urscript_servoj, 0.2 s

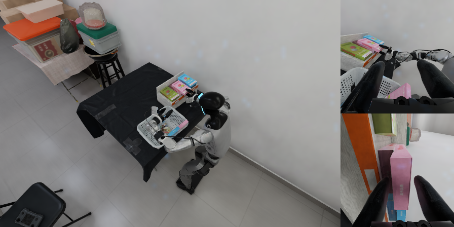R joints -29 -66 33 -8 -16 35 -21, 385 -279 146, 99 -15 -2, 2 0 100, 39. L joints -79 74 -49 21 -91 29 -78, 304 93 303, -2 -100 0, -91 2 41, 57. Camera -151 657 1172, 38 -50 -78, -79 -61 0
servoj([-0.5130, -1.1454, 0.5696, -0.1337, -0.2732, 0.6185, -0.3607]) # right
rq_move(128) # right
servoj([-1.3871, 1.2997, -0.8522, 0.3658, -1.5866, 0.5142, -1.3604]) # left
rq_move(69) # left

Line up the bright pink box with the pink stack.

servoj([-0.3716, -1.1929, 0.5192, -0.3031, -0.2576, 0.7007, -0.4143]) # right
rq_move(124) # right
servoj([-1.2736, 1.3553, -0.8364, 0.3180, -1.5055, 0.3001, -1.4096]) # left
